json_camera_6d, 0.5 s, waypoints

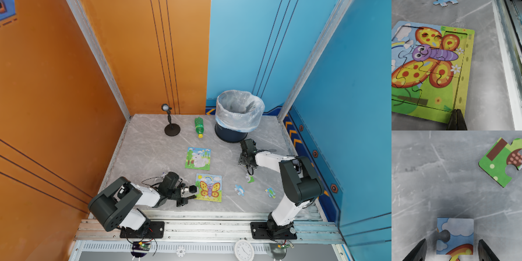R 307 190 977, 15 26 95, 93 28 -23, 52. L -9 351 850, 81 33 48, 6 77 -63, 0. Camera 897, -1 -64 -77
{"right": {"position": [0.307, 0.190, 0.977], "rotation": [0.322, -0.925, 0.201, 0.934, 0.276, -0.227], "gripper": 0.052}, "left": {"position": [-0.009, 0.351, 0.850], "rotation": [0.577, -0.546, -0.607, 0.064, 0.772, -0.633], "gripper": 0.000}}

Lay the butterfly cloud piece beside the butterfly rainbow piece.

{"right": {"position": [0.307, 0.200, 0.980], "rotation": [0.319, -0.923, 0.214, 0.934, 0.269, -0.234], "gripper": 0.054}, "left": {"position": [-0.016, 0.363, 0.855], "rotation": [0.618, -0.558, -0.553, 0.081, 0.745, -0.662], "gripper": 0.000}}
